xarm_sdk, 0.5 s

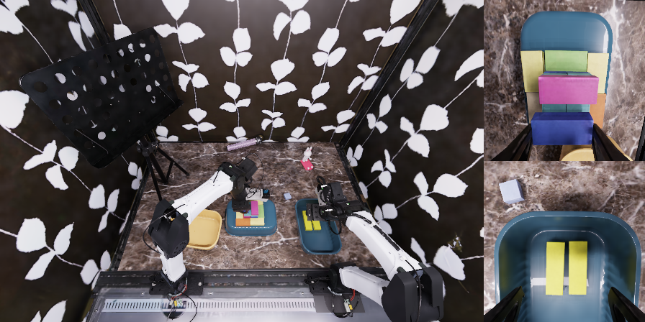R 248 -270 95, 36 3 -93, 0 -100 -3, 85. L 268 47 138, 1 -22 -98, -100 0 -1, 61. Camera -101 71 899, 62 -2 -78, -1 -100 2
right.set_servo_cartesian([248.3, -270.0, 94.6, -178.3, -21.1, -0.6])
right.set_gripper_position(764)
left.set_servo_cartesian([268.5, 46.6, 137.8, -179.5, -12.8, -90.1])
left.set_gripper_position(551)

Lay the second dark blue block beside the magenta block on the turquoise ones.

right.set_servo_cartesian([248.2, -270.1, 94.4, -178.4, -21.1, -0.5])
left.set_servo_cartesian([271.9, 44.3, 137.4, -178.5, -12.9, -90.2])
left.set_gripper_position(457)
